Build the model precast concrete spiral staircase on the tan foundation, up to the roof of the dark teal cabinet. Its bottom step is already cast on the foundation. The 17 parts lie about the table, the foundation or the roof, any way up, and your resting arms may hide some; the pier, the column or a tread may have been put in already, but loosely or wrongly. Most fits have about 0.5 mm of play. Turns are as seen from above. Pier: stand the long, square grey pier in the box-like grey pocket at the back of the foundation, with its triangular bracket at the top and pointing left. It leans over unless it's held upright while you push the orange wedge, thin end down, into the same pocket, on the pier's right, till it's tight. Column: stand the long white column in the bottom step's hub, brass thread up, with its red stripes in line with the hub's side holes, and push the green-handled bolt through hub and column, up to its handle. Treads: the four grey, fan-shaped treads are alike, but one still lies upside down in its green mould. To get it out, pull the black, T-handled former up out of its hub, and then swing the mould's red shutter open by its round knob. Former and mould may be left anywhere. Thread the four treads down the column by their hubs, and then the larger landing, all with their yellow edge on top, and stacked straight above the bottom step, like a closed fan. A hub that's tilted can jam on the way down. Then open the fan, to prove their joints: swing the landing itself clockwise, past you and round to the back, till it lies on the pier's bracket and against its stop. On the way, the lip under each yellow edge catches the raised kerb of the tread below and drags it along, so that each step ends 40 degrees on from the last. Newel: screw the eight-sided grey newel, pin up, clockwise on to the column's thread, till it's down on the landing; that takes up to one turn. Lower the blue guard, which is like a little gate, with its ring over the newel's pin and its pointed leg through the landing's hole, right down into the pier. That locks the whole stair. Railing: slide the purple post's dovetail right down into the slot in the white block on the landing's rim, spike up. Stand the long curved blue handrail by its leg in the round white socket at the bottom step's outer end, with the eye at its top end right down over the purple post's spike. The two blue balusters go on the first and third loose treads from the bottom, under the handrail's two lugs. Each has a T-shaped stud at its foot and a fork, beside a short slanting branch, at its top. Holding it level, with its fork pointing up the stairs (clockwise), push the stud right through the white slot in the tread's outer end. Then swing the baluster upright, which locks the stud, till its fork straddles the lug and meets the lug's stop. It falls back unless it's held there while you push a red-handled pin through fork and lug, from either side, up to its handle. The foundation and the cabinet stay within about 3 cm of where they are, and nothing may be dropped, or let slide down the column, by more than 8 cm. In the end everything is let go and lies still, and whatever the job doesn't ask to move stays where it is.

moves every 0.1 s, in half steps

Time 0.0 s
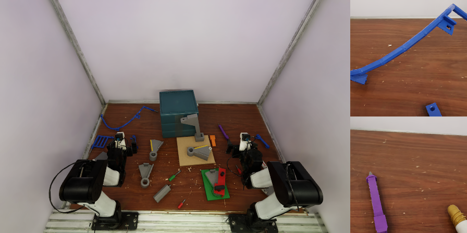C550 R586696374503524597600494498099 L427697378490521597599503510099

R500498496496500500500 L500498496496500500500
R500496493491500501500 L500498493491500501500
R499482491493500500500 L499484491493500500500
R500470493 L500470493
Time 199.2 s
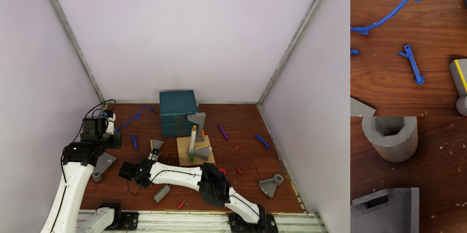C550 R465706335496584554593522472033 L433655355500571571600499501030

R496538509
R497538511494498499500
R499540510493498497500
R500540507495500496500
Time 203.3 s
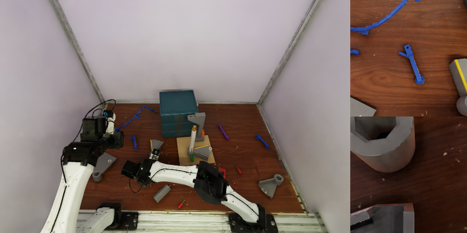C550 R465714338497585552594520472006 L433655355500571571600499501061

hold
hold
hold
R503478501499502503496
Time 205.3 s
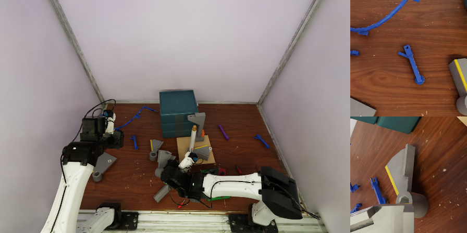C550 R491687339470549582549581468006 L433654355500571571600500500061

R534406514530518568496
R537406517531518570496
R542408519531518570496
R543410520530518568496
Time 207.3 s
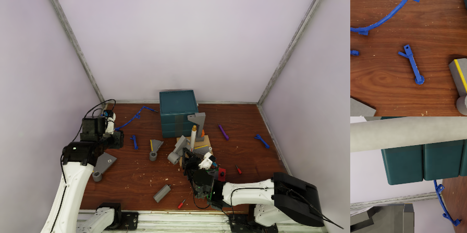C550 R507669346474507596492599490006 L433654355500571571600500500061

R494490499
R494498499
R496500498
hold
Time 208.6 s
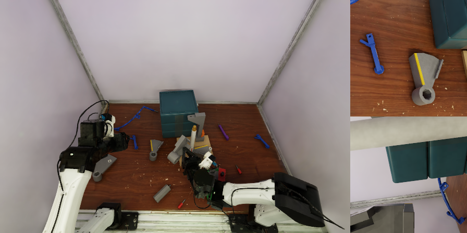C550 R507668345473506596491599491006 L442653349519570569596471503061

L570524457482500443500
L570524457482500443500
L569520460483498442500
L568516461486498443500
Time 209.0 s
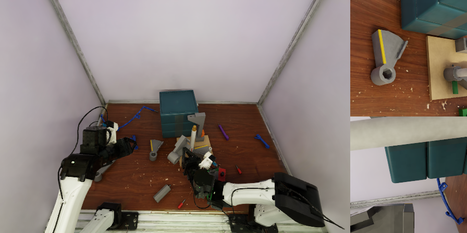C550 R507669345473507596491599491006 L452656342536568564585447508061

L568510465488498442500
L566504469489498444500
L565502472490498442500
L563502473490496442500
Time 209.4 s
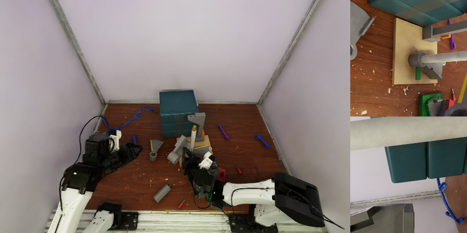C550 R507669345473507596491599491006 L461657336552560561568428513061

L563502473490496442500
L563498476490494442500
L559494478489492441500
L556494480490492442500
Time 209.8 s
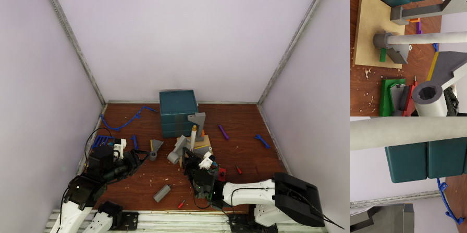C550 R507669345473507596491599491006 L470657330566547559547413516061

L549496484491490447500
L535494495494490459500
L527492498495490465500
L520492502498490471500
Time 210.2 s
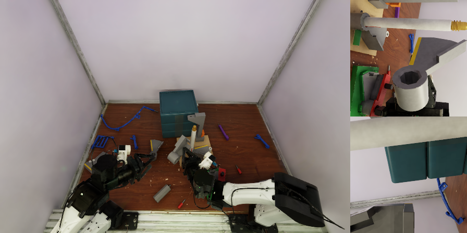C550 R507669345473507596491599491006 L476657326573536558530407521061

L521498496499494475500
L517500497499494479500
L513502499499496484500
L511504498500498488500
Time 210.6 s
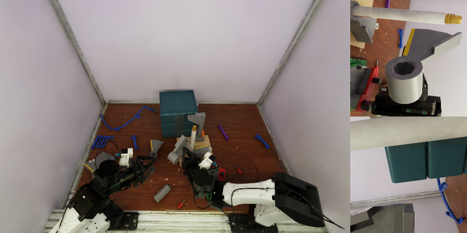C550 R507669345473507596491599491006 L478658324576531557522405523061

L512508497499500491500
L513510494500502493500
L511508495501500494500
L506506499
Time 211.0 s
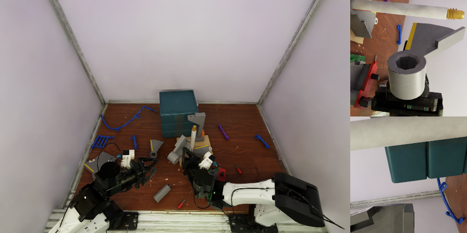C550 R507668345473507596491599491006 L480659323577531556520405524061

L504502502
L501504506
L502504503
L502506503
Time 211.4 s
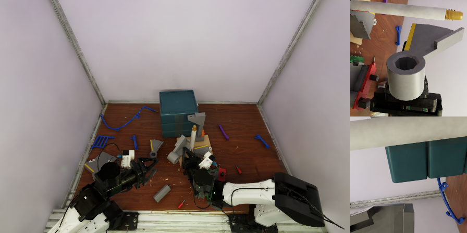C550 R507668345473507596491599491006 L480659323577530557520405524061

L502504503
hold
hold
hold
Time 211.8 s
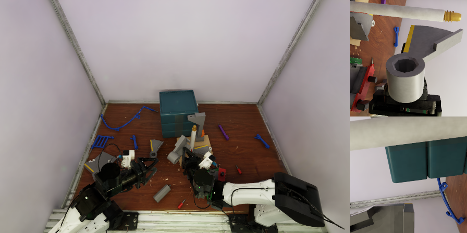C550 R507668345473507596491599491006 L480659324577528557518404523061

hold
hold
hold
L519496516502500496500
L537490534506498491500
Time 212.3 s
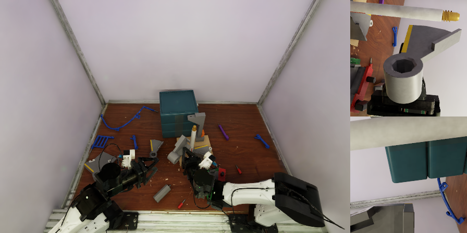C550 R507668345473507596491599491006 L481659325577527557518404522061

L556500545506498494500
L560504548504498495500
L544496537506498494500
L533490531506496494500
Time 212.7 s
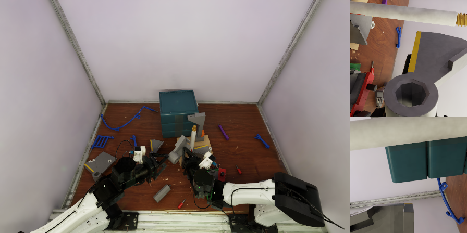C550 R507668345473507596491599491006 L490663331577530556519405524061

L527492525504498495500
L520492518504498495500
L518494517
L518496515
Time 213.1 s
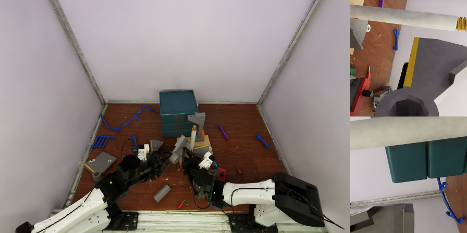C550 R507668345473507596491599491006 L494663333577529557518404523061

L518498515
L515498512
L512502512500500500500
L511504510
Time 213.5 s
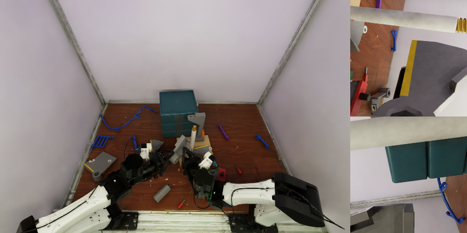C550 R507668345473507596491599491006 L496664335577528557518404523061

L511508510498500501500
L512508509
L509504506
L508500505
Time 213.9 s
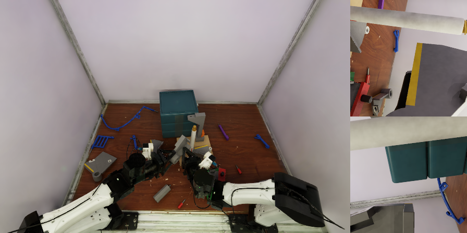C550 R507668345473507596491599491006 L498665336577529557518405523061

L502500503
hold
hold
L501504502
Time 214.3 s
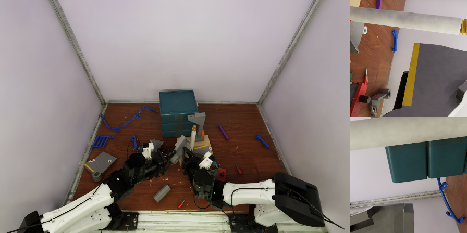C550 R507668345473507596491599491006 L498665336577528557518404523061

hold
hold
hold
hold
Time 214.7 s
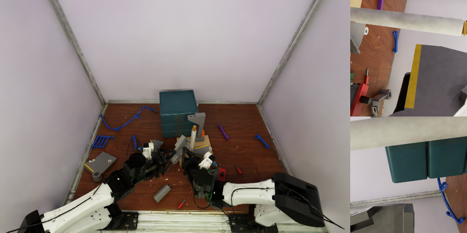C550 R507668345473507596491599491006 L498665336577529557518404523061

L500500500498500501460
L500500500498500501460
L500502500498500504460
L499506498498500504460
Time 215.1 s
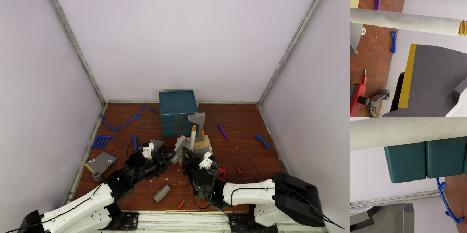C550 R507669345473507596491599490006 L498665336577528557517404523042

L500504500498500504460
L500504500498500504460
L500504500
L499506498
L499506498
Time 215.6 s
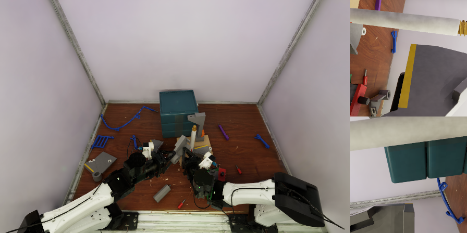C550 R507669345473507596491599490006 L498665336577528557518404523042

L499506498
L499506498
L499506498
L499508498
L499508498
L499506498
L499508498
L499508498
L499506498
L499506498
L500506500
L500506500
L500506500
L500506500
L500506500
L500506500
L499506498
L499504498
L499504498
L500506500
L500504500
hold
R500500500501498497516
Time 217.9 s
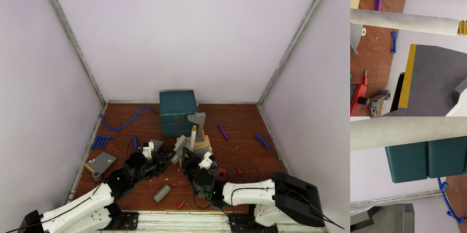C550 R507668345473507596491599491007 L498664336577528557518404523042

R500500500501500497516
R500500500500500500512
L501496502
R501500502498500508500 L501496502
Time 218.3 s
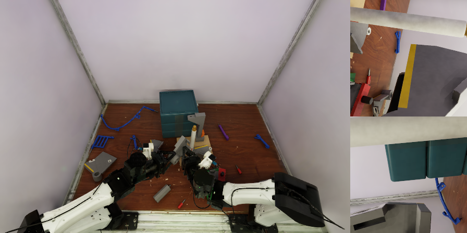C550 R506668345472507596495600492021 L498666336577530557519405525042

R501500502498500508500 L501494502
R500500500498500508500 L500494500
R500500500499500506500 L501494502
L501496502
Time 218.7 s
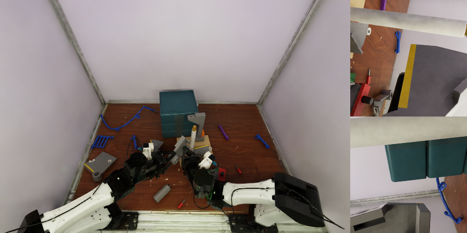C550 R506668345472507596493599491021 L498666336577530557519405525042

L501496502
L500496500
L501496502
L500496500
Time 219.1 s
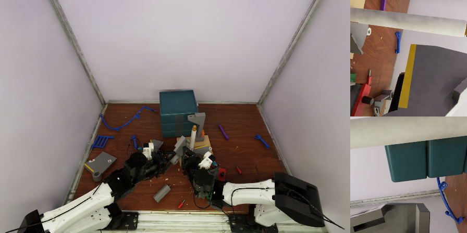C550 R506668345472507596492599491021 L498666336577530557520405524042

L500496500
L500496500
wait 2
R510504478499502498500
R517504459
R520506460498504497500
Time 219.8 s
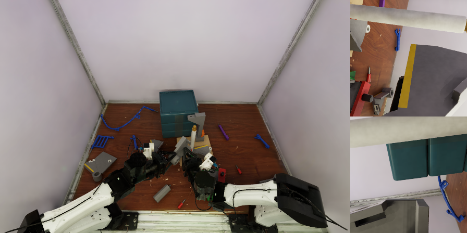C550 R507668343472506596490599491021 L498666335578530555519405524042

R520504460498504497500 L498496504
R520508464499506494500 L495498508
R519512462498504492500 L494502509
R520512467498504492500 L494502509
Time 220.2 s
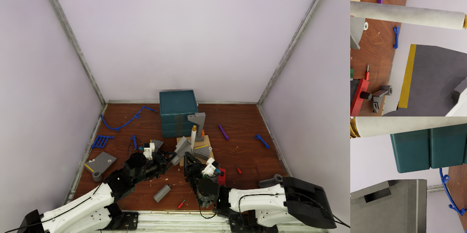C550 R508666337471504596488599492021 L498667335577531555520405524042

R519512474498506492500 L494500506
R518528480496506486500 L504480502503500493490
R515538482496504482500 L508462502509502488490
R515540482495502480500 L510460501509504488490
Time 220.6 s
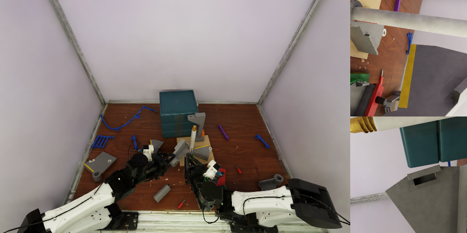C550 R509663333471502596483598492021 L497670336575535556524407527042

R514538480497502480500 L510462501509504488490
R512538485496502479500 L507466500507504489490
R511542491495502477500 L506470501506502491490
R511540495496502479500 L504478500503502493490
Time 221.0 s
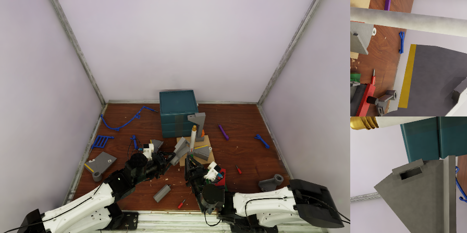C550 R509662332470502595482598492021 L498667336576531557521405525042

R511540495495502477500 L502484499
R510542496497502476500 L502488499
R510542496497502476500 L500494500
R508540498496502479500
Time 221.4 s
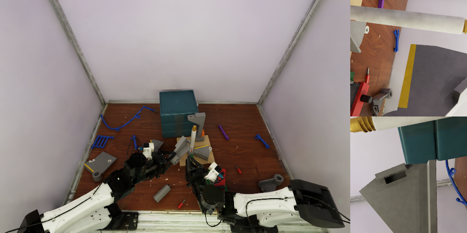C550 R510664331471503596484598492021 L498665336577529556519405524042

R504530500497502480500
R502522499499502487500
R500516500499500491500
R500510500
